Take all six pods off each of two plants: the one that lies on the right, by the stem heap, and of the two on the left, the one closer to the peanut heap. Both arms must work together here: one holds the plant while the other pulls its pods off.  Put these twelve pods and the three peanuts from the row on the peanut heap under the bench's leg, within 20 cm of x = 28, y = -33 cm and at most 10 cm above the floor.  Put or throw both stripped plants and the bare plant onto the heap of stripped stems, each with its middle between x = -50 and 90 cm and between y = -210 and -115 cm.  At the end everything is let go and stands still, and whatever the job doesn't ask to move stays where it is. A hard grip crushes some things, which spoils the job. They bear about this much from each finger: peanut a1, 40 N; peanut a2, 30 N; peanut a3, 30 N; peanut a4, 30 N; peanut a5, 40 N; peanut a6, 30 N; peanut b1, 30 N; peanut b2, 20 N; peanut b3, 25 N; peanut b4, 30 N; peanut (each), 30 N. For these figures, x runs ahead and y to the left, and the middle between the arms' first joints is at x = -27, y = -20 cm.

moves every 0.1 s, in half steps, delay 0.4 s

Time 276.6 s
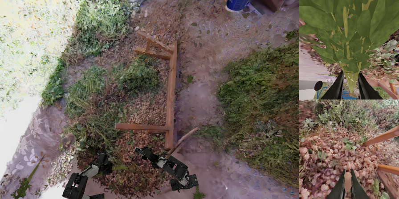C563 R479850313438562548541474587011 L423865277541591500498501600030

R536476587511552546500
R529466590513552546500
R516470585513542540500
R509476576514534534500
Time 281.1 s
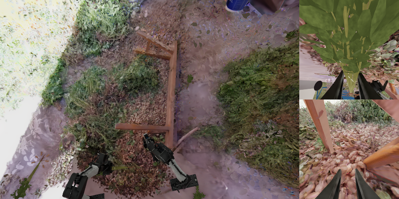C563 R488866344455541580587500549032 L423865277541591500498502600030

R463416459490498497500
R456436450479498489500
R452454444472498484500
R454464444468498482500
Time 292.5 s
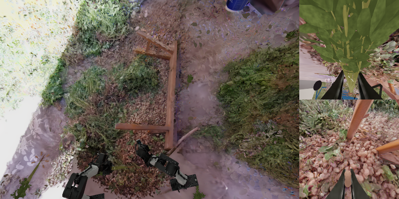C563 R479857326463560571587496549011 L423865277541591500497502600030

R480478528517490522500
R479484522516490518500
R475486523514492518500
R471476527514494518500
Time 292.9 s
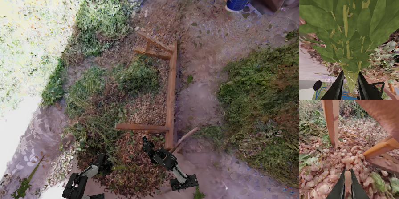C563 R488860336464550579590496544011 L423865277541591500497502600030

R467474526514494520500
R471476521512494518500
R478478517512494516500
R478478515510494515500
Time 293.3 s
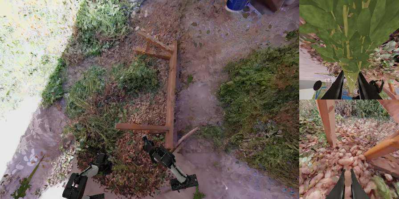C563 R488865338462549578589496546011 L423865277541591500497502600030

R478476515510496515500
R478476515510496515500
R478480513510496515500
R483478510508494513500
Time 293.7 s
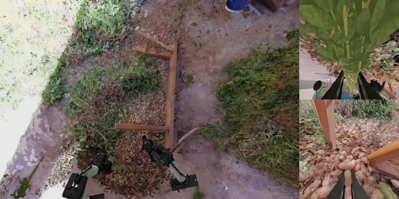C563 R486867341461547579589496546011 L423865277541591500497502600030

R485478506507494511500
R488480503507494511500
R488480503507494511500
R488480503507496511500
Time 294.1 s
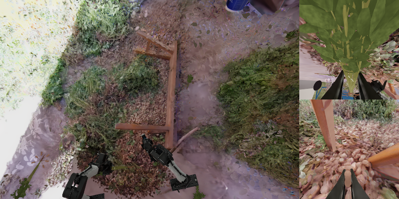C563 R484868343460545580589497546011 L423865277541591500497502600030

R488480503505496511500
R488480503505496509500
R490480503505496509500
R492482503505498507500
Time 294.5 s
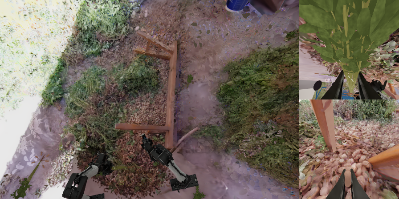C563 R484868343459544580589498546011 L423865277541591500497502600030

R496486502503500504500
R500492502
R502496500
hold
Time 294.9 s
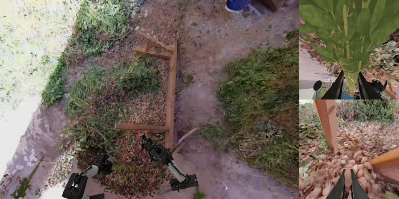C563 R483866343457542579588500548011 L423865277541591500497502600030

hold
R502498500500500500521
R502496498500500500521
R505488495500500500512
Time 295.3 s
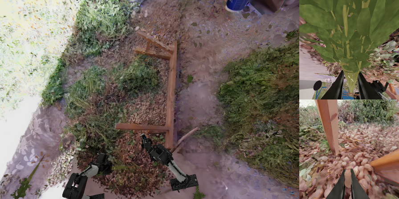C563 R482865343456541580588500548011 L423865277541591500497502600030

R507482489
R513460477
R514430471
R497408457502492502519
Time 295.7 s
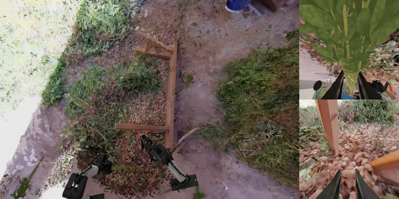C563 R483865343456541580588500548031 L423865277541591500497502600030

R484406448500484498519
R468424432495472491509
R461448423490464483500
R460468417487460478500
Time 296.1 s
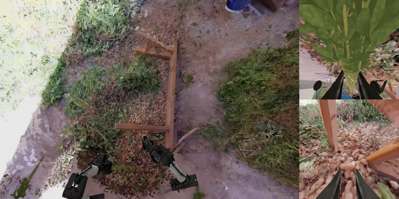C563 R486862340456542579587500548036 L423865277541591500497502600030

R460480413485456474500
R461488407485454474500
R461492405485452474500
R459498402485452472500
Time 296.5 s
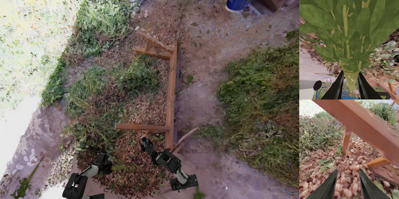C563 R482846332447540575582500558050 L423865277541591500497502600030

R459498402485450472500
R456498402487450474500
R451492407487450478500
R447494407488450480500
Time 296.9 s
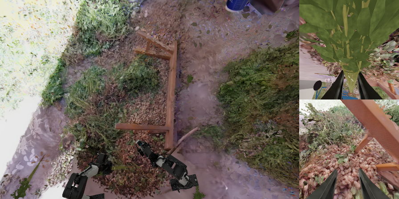C563 R475841321437548561568496573050 L423865277541591500497502600030

R449498405488448480500
R451504403488448480500
R453508404488448480500
R455518406488450480500
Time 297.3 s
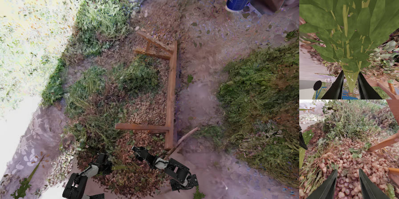C563 R470841309431557545551494586050 L423865277541591500497502600030

R460528411489452478500
R476536429490464481500
R486544436490468481500
R489540444490472483500
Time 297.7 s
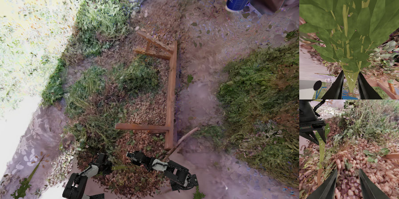C563 R460841296427564523527495596050 L423865277541591500497502600030

R484534448490474485500
R484526452492476487500
R489522456494480487500
R493522461493482489500
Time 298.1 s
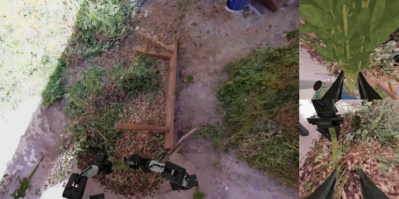C563 R456844287428569510510496599050 L423865277541591500497502600030

R494524463493484489500
R494524465493484489500
R492522465493484489500
R492520465493484489500
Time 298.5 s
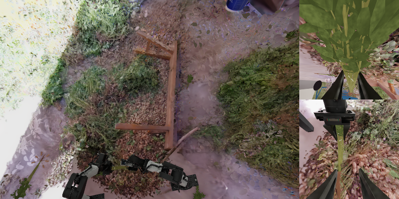C563 R453846283430571503501498600050 L423865277541591500497502600030

R496518469493488491500
R499516474493490491500
R503514476493492491500
R503514478493492491500
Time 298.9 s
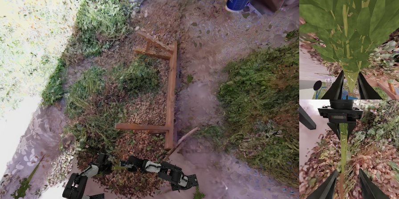C563 R452848281431573499497498600050 L423865277541591500497502600030

R500512480495492491500
R500512480495492493500
R502510482495494493500
R506508487497496496500
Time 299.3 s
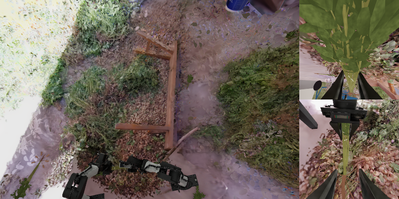C563 R451849280432573497495499600050 L423865277541591500497502600030

R503506494
hold
hold
hold
